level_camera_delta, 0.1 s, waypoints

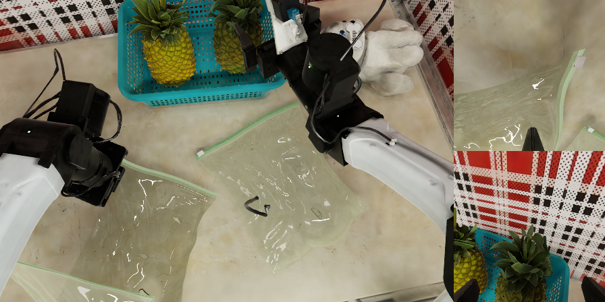R 61 510 421, -44 8 90, 89 -12 45, 94. L -213 638 172, 2 100 9, 38 -9 92, 0. Camera 754, -1 94 33, 100 1 0

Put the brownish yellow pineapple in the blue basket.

R494491497501496503501 L500501500501500500500
